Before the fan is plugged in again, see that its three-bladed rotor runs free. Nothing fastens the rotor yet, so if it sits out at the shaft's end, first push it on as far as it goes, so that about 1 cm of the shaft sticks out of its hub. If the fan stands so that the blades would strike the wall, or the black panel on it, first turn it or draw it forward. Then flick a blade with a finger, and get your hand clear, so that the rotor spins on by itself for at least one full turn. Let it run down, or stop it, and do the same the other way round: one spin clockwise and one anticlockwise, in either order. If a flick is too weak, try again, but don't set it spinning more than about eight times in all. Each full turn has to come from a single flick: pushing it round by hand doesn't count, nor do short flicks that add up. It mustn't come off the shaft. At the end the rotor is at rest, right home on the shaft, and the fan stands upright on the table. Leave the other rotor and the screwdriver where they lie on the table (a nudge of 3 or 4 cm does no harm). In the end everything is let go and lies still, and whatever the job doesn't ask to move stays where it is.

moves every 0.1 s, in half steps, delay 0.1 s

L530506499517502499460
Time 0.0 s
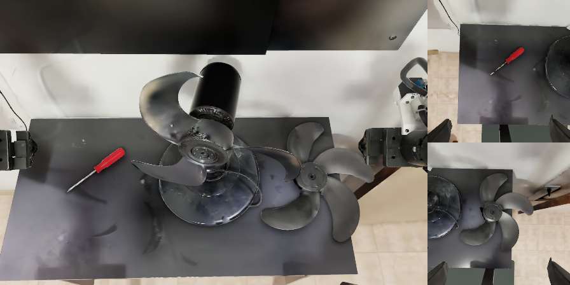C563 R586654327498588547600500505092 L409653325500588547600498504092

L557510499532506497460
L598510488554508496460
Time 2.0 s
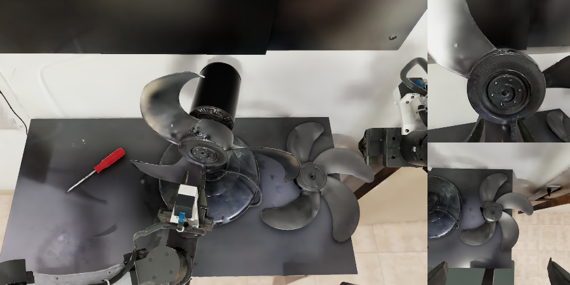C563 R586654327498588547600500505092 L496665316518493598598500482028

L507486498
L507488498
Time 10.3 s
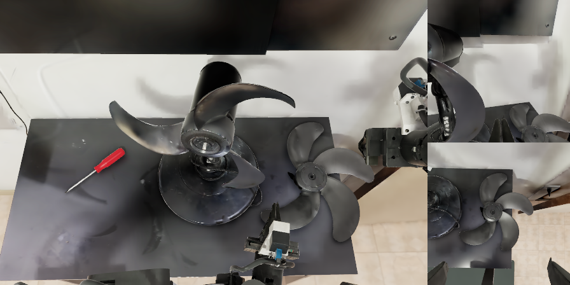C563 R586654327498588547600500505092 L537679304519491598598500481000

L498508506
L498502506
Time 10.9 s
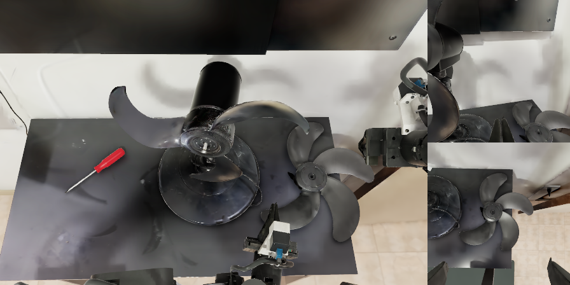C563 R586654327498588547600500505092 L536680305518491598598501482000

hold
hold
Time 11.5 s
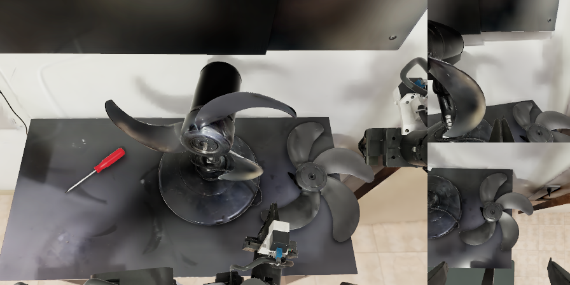C563 R586654327498588547600500505092 L536680305518491598598501482000

hold
hold
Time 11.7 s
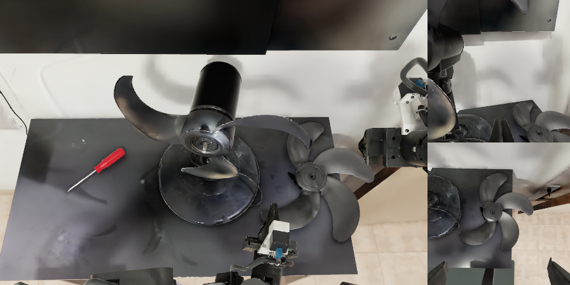C563 R586654327498588547600500505092 L536680305518491598598501482000

hold
hold
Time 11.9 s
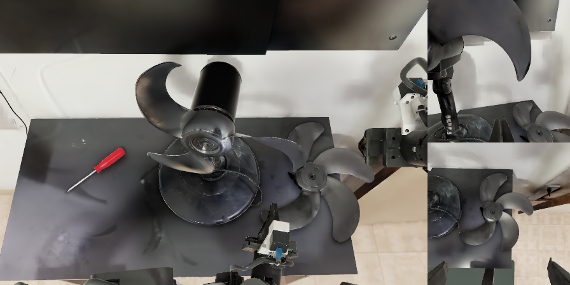C563 R586654327498588547600500505092 L536680305518491598598501482000

hold
hold
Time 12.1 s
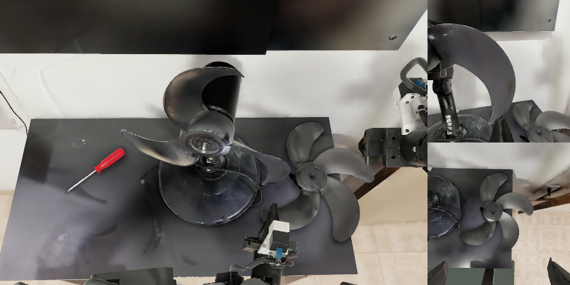C563 R586654327498588547600500505092 L536680305518491598598501482000

hold
hold
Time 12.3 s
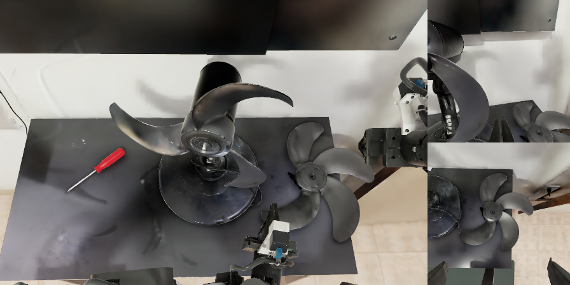C563 R586654327498588547600500505092 L536680305518491598598501482000

hold
hold
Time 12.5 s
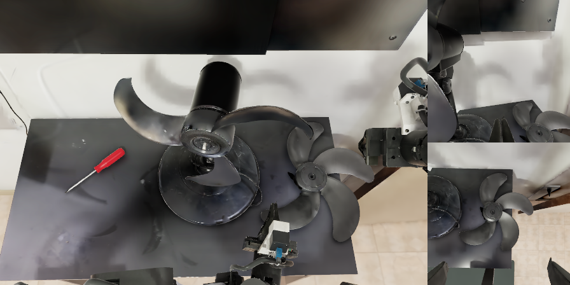C563 R586654327498588547600500505092 L536680305518491598598501482000

hold
hold
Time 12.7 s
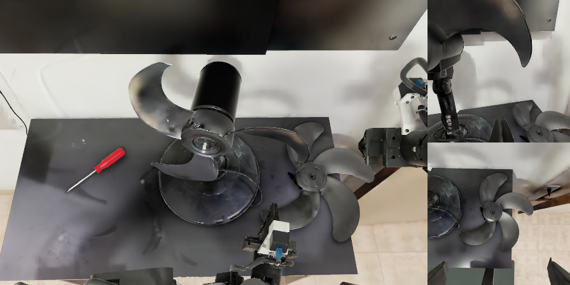C563 R586654327498588547600500505092 L536680305518491598598501482000

hold
hold
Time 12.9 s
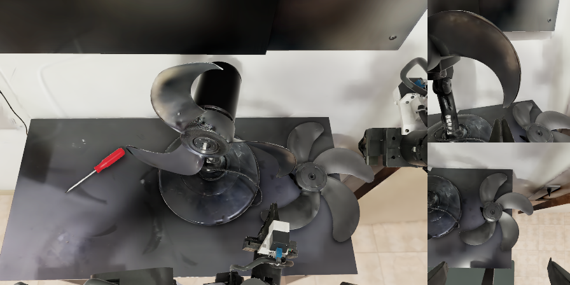C563 R586654327498588547600500505092 L536680305518491598598501482000

hold
hold
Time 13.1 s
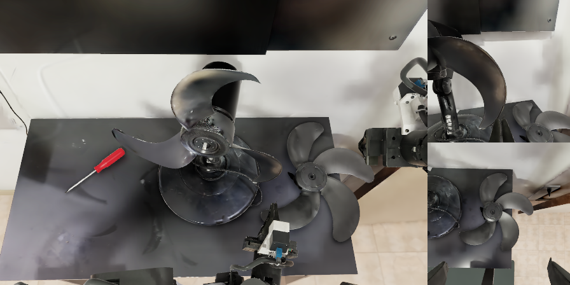C563 R586654327498588547600500505092 L536680305518491598598501482000

hold
hold
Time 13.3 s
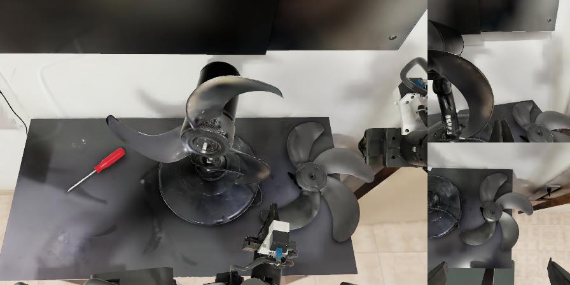C563 R586654327498588547600500505092 L536680305518491598598501482000

hold
hold
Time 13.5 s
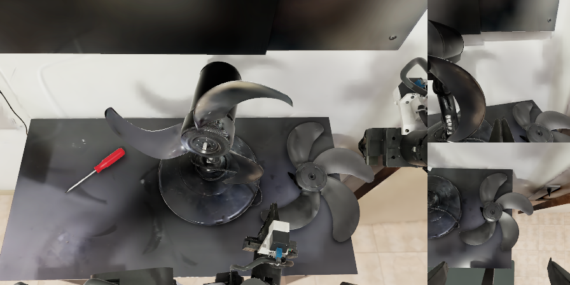C563 R586654327498588547600500505092 L536680305518491598598501482000

hold
hold
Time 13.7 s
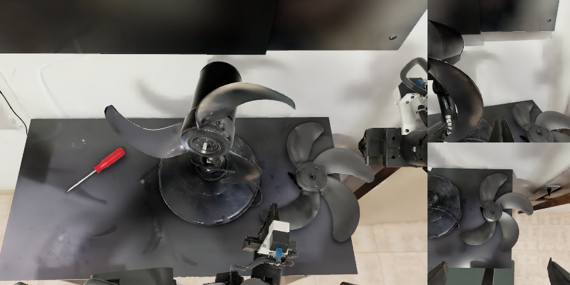C563 R586654327498588547600500505092 L536680305518491598598501482000

hold
hold
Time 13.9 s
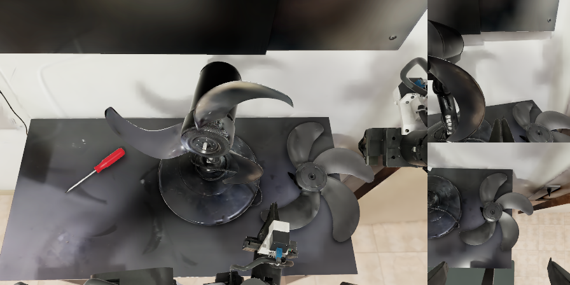C563 R586654327498588547600500505092 L536680305518491598598501482000

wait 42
L487478509
L473454519500502500500
L458422541
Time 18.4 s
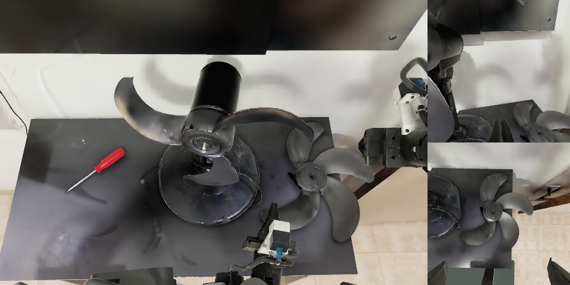C563 R586654327498588547600500505092 L536681306518492598598504482000

L445384556501504490500
L464398583501504484500
